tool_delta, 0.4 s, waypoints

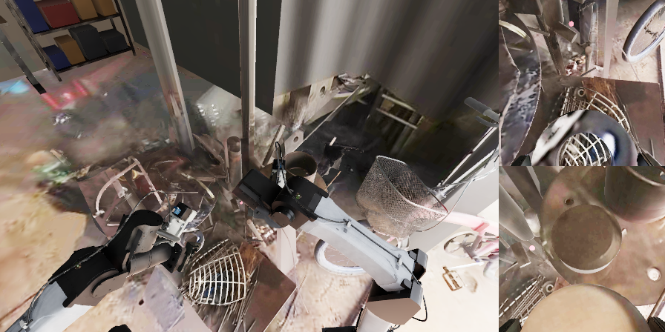R 64 560 373, 5 76 65, 99 3 -10, 83. L -161 593 279, 43 69 58, 80 0 -60, 69. Camera 1665, 0 74 67, 100 0 0

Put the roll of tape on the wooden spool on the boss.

R512494526493495505489 L500500500500500500489
